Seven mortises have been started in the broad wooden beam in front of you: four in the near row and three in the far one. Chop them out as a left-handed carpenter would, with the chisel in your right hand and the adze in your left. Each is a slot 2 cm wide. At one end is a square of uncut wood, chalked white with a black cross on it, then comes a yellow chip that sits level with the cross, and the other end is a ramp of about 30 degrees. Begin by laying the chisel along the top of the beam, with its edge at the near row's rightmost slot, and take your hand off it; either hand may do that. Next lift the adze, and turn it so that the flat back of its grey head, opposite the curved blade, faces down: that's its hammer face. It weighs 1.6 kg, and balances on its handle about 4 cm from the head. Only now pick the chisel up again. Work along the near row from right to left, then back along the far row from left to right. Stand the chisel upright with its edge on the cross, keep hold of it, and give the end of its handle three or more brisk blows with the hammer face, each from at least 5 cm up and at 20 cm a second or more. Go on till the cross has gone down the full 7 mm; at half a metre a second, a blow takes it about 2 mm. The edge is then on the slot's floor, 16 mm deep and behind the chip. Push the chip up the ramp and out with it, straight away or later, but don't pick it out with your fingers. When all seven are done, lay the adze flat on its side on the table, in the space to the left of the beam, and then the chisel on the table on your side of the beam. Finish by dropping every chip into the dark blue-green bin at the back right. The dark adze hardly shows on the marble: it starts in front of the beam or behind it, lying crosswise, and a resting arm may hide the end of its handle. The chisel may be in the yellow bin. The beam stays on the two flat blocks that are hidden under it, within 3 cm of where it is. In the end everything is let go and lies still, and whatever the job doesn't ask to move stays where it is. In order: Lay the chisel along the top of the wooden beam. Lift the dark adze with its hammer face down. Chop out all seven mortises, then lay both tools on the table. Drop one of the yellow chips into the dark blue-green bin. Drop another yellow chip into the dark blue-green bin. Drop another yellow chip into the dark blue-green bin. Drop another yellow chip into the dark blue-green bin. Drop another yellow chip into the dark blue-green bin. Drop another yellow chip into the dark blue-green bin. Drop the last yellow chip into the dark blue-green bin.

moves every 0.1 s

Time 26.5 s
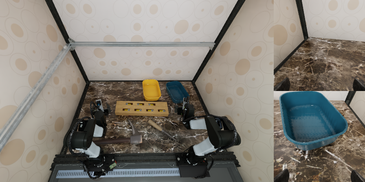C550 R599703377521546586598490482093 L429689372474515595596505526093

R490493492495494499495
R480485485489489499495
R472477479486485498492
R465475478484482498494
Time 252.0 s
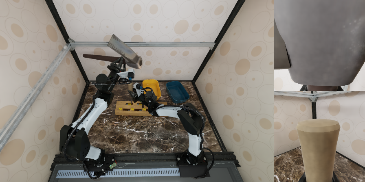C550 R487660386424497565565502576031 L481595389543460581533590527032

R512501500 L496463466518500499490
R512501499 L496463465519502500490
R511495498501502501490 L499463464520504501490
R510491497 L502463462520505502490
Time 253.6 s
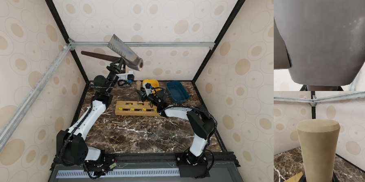C550 R501656384422494563563501578031 L482592383546458578530590531032

R503509497 L493476489513499494490
R502510498 L494474487514499494490
R501510499 L494471484515500495490
R500510500 L494469481516500495490
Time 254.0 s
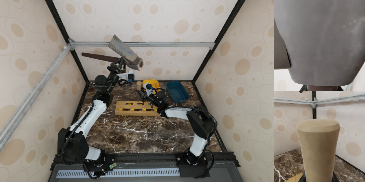C550 R502656383422491562562500578031 L482594385544460580530591529032

R500511501 L494467479516501495490
R500512501 L495467478516501495490
R500513501 L495467478516501495490
R500513501 L495467479516500496490
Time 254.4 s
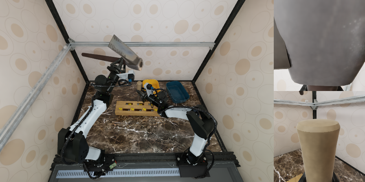C550 R502655383422490562562500579031 L482594385544460580530591529032

R499513502 L495467479516500496490
R499512502 L495467479516500496490
R499508502 L495467479516500496490
R500502501 L495467479516500496490
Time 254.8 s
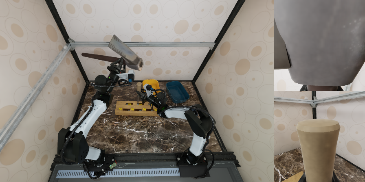C550 R502659383422491562562501579031 L482594385544460580530591529032

L495467479516500496490
L494468479516500496490
L494468479516500496490
L494468479516500495490
R496492500 L495468479516500495490
R493486500 L494468480516500495490
R482485501 L493468480516500495490
R473485502 L493468480516500495490
R464488502500500499490 L494468480516500495490
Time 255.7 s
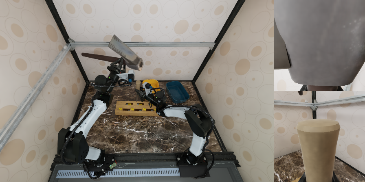C550 R500655384422489562562501578031 L482594385544460580530591529032

R458499501498500498490 L494468480516500495490
R460508503496501496490 L494468480516500495490
R465509504496502496490 L494469481516500495490
R473507504497502496490 L494470482515500495490
